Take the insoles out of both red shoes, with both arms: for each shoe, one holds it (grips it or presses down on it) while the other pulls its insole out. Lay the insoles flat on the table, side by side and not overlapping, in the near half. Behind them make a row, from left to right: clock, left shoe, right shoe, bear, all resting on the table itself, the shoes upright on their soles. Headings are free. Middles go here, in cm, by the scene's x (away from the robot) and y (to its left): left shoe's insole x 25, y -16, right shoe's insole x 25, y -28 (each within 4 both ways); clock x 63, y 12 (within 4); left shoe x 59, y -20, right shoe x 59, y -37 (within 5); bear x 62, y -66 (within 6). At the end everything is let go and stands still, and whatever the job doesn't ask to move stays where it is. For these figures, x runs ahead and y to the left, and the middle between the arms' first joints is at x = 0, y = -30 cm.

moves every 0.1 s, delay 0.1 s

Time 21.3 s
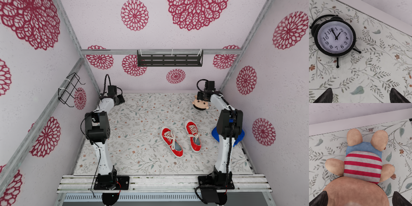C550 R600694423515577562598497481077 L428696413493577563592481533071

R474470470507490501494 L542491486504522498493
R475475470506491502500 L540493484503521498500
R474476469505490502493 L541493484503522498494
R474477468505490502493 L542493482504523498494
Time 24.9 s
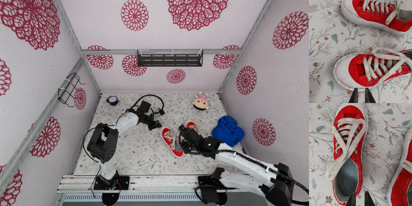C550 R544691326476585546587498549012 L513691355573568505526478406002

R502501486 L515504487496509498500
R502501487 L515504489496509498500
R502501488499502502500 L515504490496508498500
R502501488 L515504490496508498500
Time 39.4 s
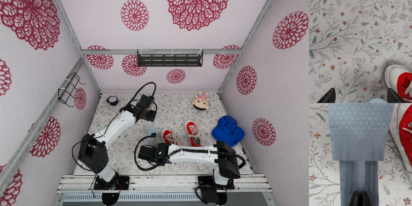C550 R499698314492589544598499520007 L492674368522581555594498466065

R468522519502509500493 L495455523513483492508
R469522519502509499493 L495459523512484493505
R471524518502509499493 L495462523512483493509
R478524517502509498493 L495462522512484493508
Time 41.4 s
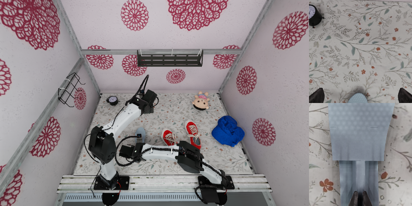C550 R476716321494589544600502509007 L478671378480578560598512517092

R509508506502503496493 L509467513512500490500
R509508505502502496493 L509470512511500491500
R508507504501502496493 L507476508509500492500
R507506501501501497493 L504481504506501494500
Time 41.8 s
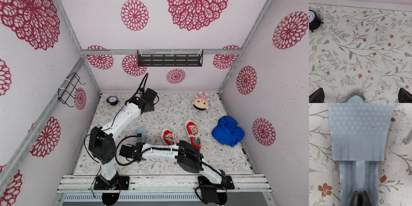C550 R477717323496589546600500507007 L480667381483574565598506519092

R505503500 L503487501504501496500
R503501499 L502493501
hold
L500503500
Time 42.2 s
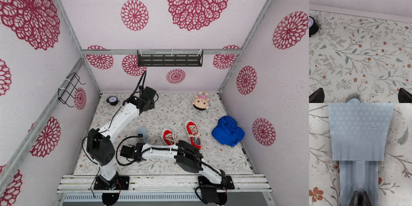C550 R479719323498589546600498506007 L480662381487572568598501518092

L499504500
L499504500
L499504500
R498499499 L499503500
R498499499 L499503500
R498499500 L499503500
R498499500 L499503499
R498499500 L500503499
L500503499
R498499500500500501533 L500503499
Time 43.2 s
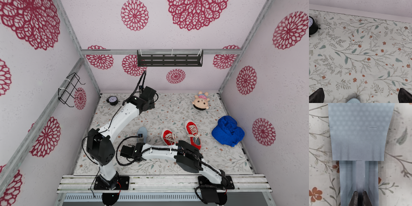C550 R479719323499589546600498506007 L480662381487572568598500518092

R498499500499500501533 L500503499
R499499500499500501524 L500503499
R499499499 L500503499
R499499499 L500503499
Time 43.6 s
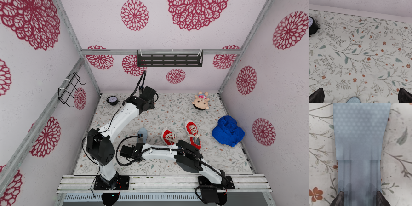C550 R479718323499589546600498506039 L480662381487572568598500518092

L500503499
R504486499 L500503499
R508472499 L500503499
R517461500 L500503500
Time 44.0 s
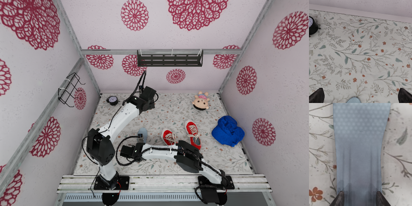C550 R480718323500589546600497506039 L480662381487572568598501518092

R524450500 L500503500
R529445501 L500502500
R527459500 L500502500
R531469500
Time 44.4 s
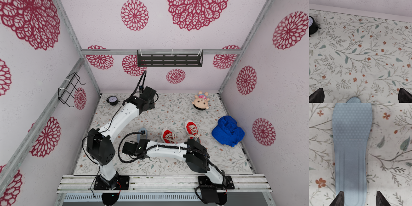C550 R485703323496588547600502505039 L480663381487572568598501518092

R536476500499497496500
R543474500499497496500
R534474501499497498500
R534474503500496500500
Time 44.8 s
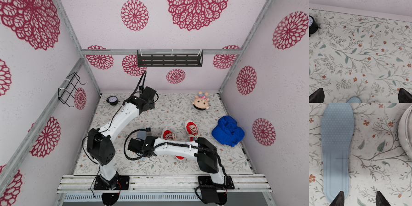C550 R494696324498588547600499505039 L480663381487572568598501518092

R538480503500495499500
R545483503499494499500
R533484504499495500500
R531484505500494502500 L505503494499499500500
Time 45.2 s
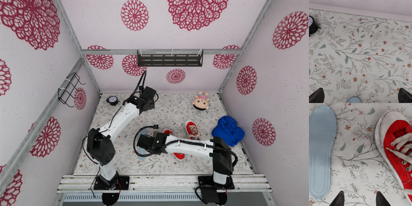C550 R507691326499588547600498507039 L480663381487572568598501518092

R533487505500493502500 L511506488
R542490504500493500500 L514509484499498500500
R531489504500494501500 L513507486
R530489504501493502500 L515507483499496499500
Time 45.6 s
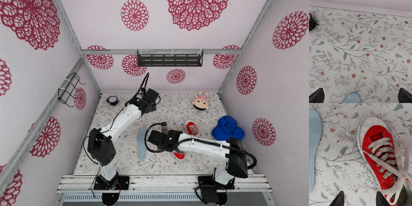C550 R519687328497588547599498510039 L485666377487574566599503517092

R532493504500492501500 L518508479499494498500
R541495505500492501500 L523512473499494498500
R531494504500493501500 L519511477499495498500
R530494503501492502500 L516512477499494499500
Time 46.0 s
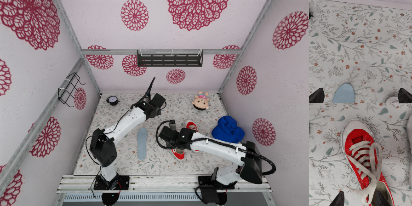C550 R531685330496588547599498513039 L493669370487575565598502517092

R531497503501491501500 L517511477499493499500
R540499504500491501500 L520513474499492499500
R529497504501492501500 L517511478499494499500
R527498504501491502500 L517510478499493499500
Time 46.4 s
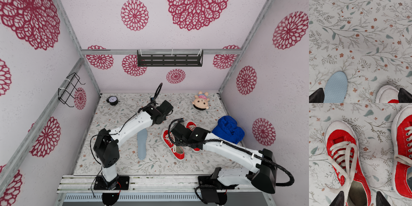C550 R543684332494588548599498515039 L500674362486577562598502520092

R528501504501490501500 L517508478500492499500
R538502505500490501500 L521509475500492499500
R527500503501491502500 L518504480501494498500
R524500502501489502500 L518502480501493497500
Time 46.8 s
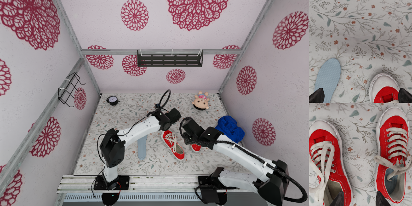C550 R555683334493588548598499517039 L508680354484578560597503522092

R526502503501488502500 L519502479501493497500
R534503505501489502500 L523504476500492498500
R524501503502489502500 L518504479500494499500
R521501503502487502500 L517505478500494499500
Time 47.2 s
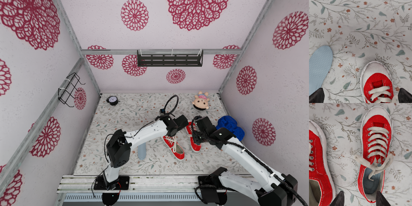C550 R568684336492588547598499519039 L516683347483579559597502526092

R523502504502486502500 L516505477500493499500
R533503506503487502500 L521506475500493499500
R522502504503487502500 L517504479500494499500
R519501504504485502500 L516505477499494499500
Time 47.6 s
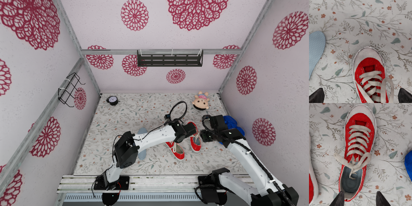C550 R580684338491588546598499521039 L523687340482580557596501528092

R518500505504485502500 L514505478499493499500
R522501506503487502500 L516505479499494499500
R518502505503487502500 L514506479498495500500
R508500504503487502500 L508504483498496501500
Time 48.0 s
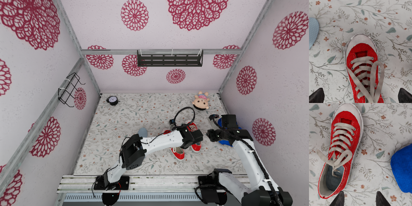C550 R590685339488588545596500526039 L530690334481580556595500532092

R505497504504488503500 L505502486498495500500
R503495504504489503500 L504501487498495500500
R504495505504491503500 L504501488498496500500
R502494505505491502500 L503502488497497501500
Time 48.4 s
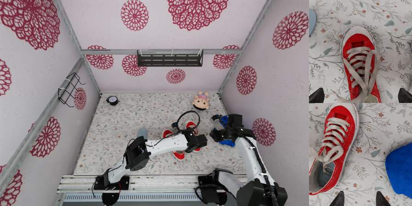C550 R594686339485588544595501531039 L533691331480580556594499534092

R501494505505492502500 L502502488497498501500
R501494505505493502500 L502501489497498501500
R502493505504494503500 L502501489497497501500
R502493505504494503500 L502501490497497501500
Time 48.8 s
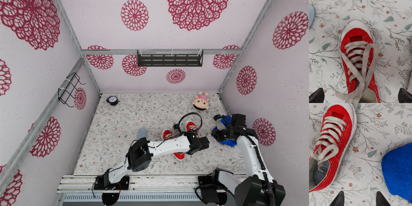C550 R596686340484588545594501534039 L535692329480581555594500535092

R499493504504494503500 L500500491498498501500
R495494503504494502500 L497499493498498501500
R493495502504495502500 L496498494
R493495503504496502500 L496498495498498502500
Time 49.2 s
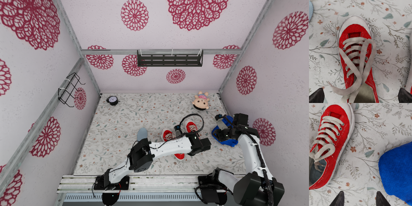C550 R598686340483588545594501535039 L536692328480581555593499536092

R493495503504496503500 L496498495
R494495503504496503500 L496498495
R494495503504496502500 L496499496
R497496502503498501500 L497500497
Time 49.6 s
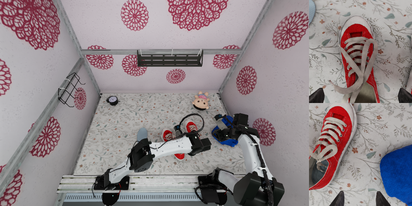C550 R597686340480587545593502537039 L535692327478582554593501537092

R499496502
R500498501
hold
hold
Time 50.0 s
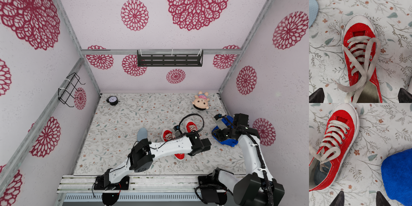C550 R596685341479586547592502538039 L534692327477582553593502537092

hold
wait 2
L501501501500499499500
L502502502500497499500
L502504504500494499500
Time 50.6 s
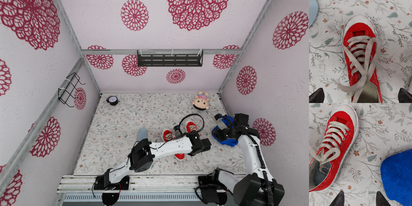C550 R596685341479586547592501538039 L535692327477582553593501538092

L501506505500492500500
L497510506500490501500
L494513508500490501500
L488518513500492501500
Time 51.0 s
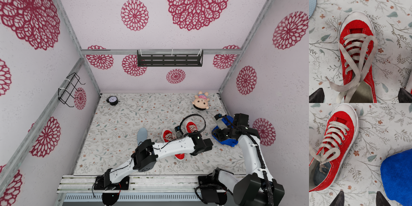C550 R596685341479586547592501538039 L537695328475582552590500544092

L485521518500495501500
L485527519500496500500
L490525518
L498513514501500496500
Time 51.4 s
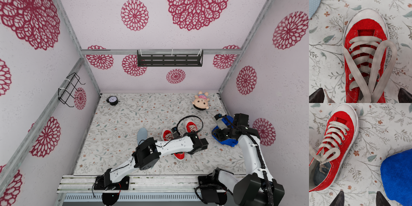C550 R596685341479586547592501538039 L531705331468581549587506549092

L501508512501501495500
L502505511502501495500
L498507510501501497500
L498505510501500497500
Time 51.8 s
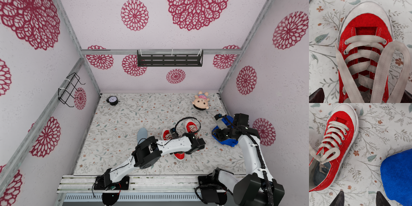C550 R596685341479586547592501538039 L531711333469582549587504548092

L499501509501500497500
L498501508501500497500
L497503507
L496504507
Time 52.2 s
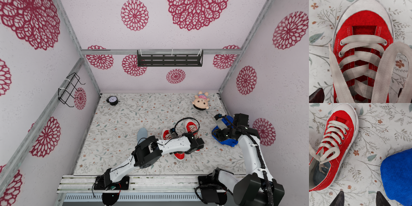C550 R596685341479586547592501538039 L532713334470582549587503548092

L496503508
L496502508
L496500507
L497498506
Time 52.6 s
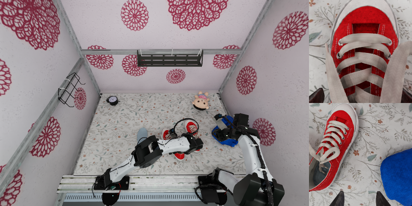C550 R596685341479586547592501538039 L532715335471582549587502549092

L497497505
L496497505
L496497505
L496497505
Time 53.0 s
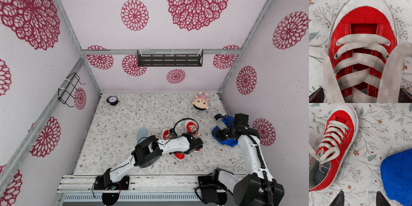C550 R596685341479586547592501538039 L532715335471582550587501549092

L496497504
L497496502
L499496501
L501495500
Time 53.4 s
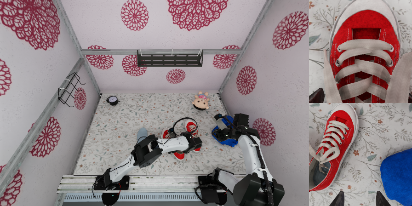C550 R596685341479586547592501538039 L530715336471582549587502548092

L501495500
L501496500
L501496500
L501498500
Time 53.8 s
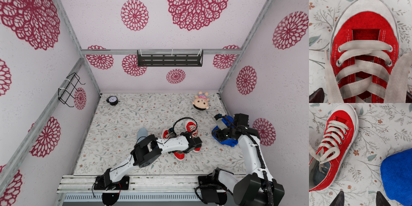C550 R596685341479586547592501538039 L530714336471582549588501548092

L500499500
hold
hold
L500500500500500500460
L500500500500500500460
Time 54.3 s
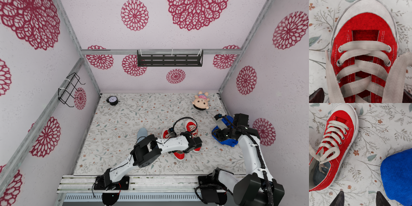C550 R596685341479586547592501538039 L531714336472582550588501548074

L500500500500500500460
L500500500500500500460
L500500500500500500460
L500500500500500500460
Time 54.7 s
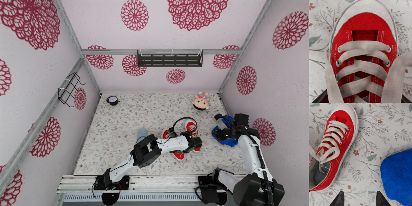C550 R596685341479586547592501538039 L531714336472582550588501548073

L500486500502500498490
L501472501504500495490
L501459501505500492490
L502447502507500490490
L502457502507500493490
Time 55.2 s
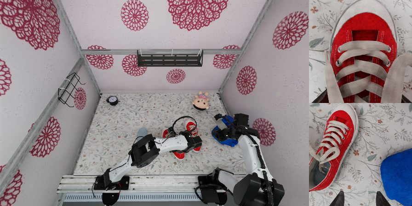C550 R596685341479586547592501538039 L531707336476583551588495548073

L500473501505500497490
L499489501503500500490
L499495502503500501490
L500495502503500501490
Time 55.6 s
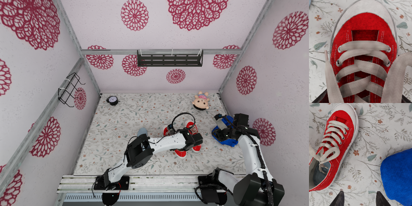C550 R596685341479586547592501538039 L531701336480583552587491548074

L500494502503500501490
L500494502503500501490
L500495503503500500490
L501495504503500500490
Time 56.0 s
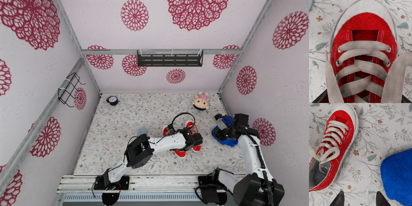C550 R596685341479586547592501538039 L530701336479582553587492548074

L502496503
L502496502
L502497502
L502498501
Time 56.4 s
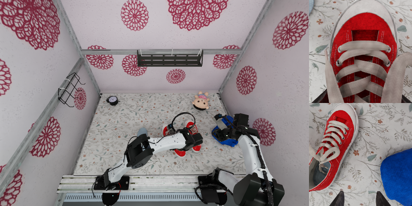C550 R596685341479586547592501538039 L530700337478581554587491548073

hold
hold
hold
hold
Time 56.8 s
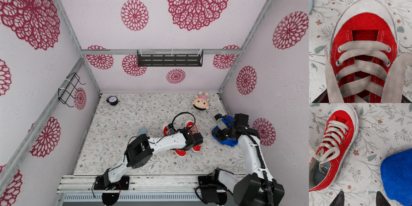C550 R596685341479586547592501538039 L531700337479581555587490548073

hold
L493501511500503501490
L486502524500505501490
L481502534500508501490
L476500544500509501490
L479497548500511499490
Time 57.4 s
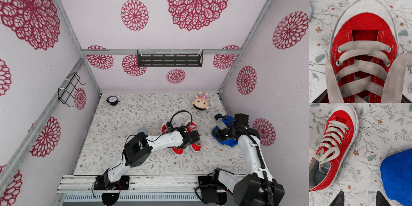C550 R596685341479586547592501538039 L525701344478581554589494545073

L490497534500510498490
L493498531500512498490
L493500532500513498490
L488502537499514498490
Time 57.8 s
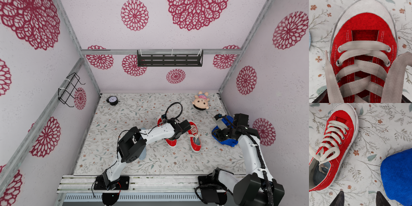C550 R596685341479586547592501538039 L519701355481580557593496537073

L491500532499511497490
R494501498500502500495 L492499534499511497490
R489503495500504500495 L495499534499513496490
R485504492500507500500 L493500537499514496490
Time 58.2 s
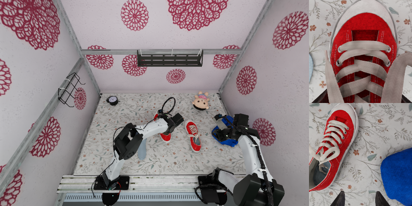C550 R595685340480586547593501537035 L512701365482581556595500531073

R488502496501506500500 L495499530499512495490
R486503495501509500489 L494498533500512495490
R483505494501512500489 L495497535501513494490
R476506491500514500494 L494498540501515494490
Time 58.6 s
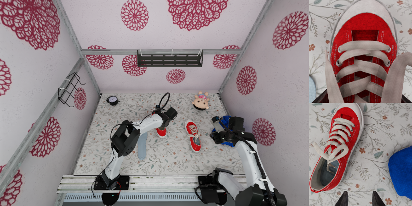C550 R589687336482586548594501533024 L506702374485582555597502523073

R485503495501513500500 L497498533501512494490
R487503496501516500489 L496499535501512495490
R486505495501517500489 L499500537501514495490
R479506492501517500494 L498500545502515494490
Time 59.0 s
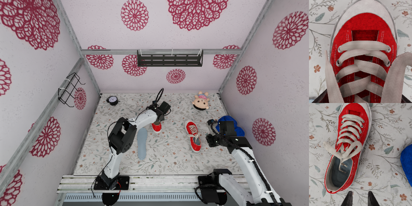C550 R582689332487587548597501525014 L499702382487583555599504516073

R487503496502516500500 L502500541503513493490
R493502499502517500495 L501503543502513494490
R495502499502516499495 L501504543502514494490
R490502497502514499500 L501504548502516494490
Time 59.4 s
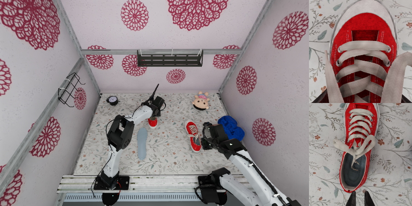C550 R576691329492587549599501515009 L494702393491583555600505508073

R493501499502512499500 L501503539502513494490
R501501501502510499500 L499502541503513494490
R505500503502508499500 L500502543503515494490
R505500502501505498500 L499502549503516494490
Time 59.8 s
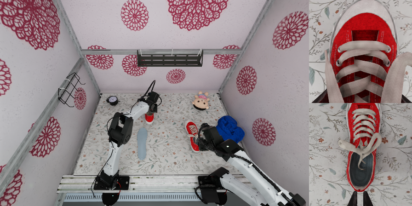C550 R573691328494586551600501509009 L489702403495584554600506501073

R503500502501503498500 L500503540502513494490
R503499502501503498500 L499508536502512494490
R502499502 L503513532501512494490
L507515533502513494490
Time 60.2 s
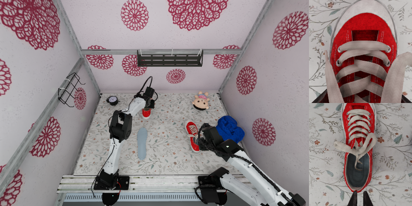C550 R574691329497586552600500505009 L484704413498584554600506494073

L508512528503511494490
L508513522503509493490
L510511519504507493490
L513510521504506492490
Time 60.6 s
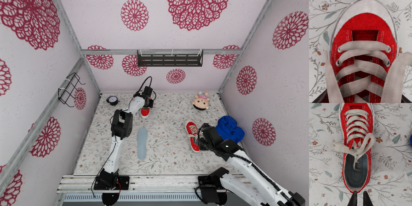C550 R574691329498586552600499505009 L482708416499586552599507489073

L513510521505505492490
L513508522506505492490
L511506519506505492490
L511505520506504491490
